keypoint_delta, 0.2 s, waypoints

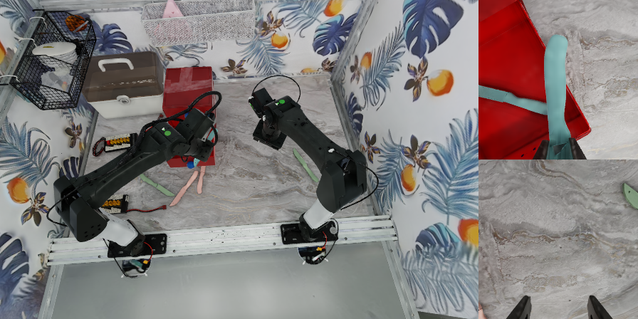R 98 753 454, 1 98 21, 90 9 -43, 45. L -126 718 413, 17 88 45, 90 5 -44, 18. Camera 909, -1 89 45, 100 1 0

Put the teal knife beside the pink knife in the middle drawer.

R509495493500501502506500494 L439484544512498485551501478
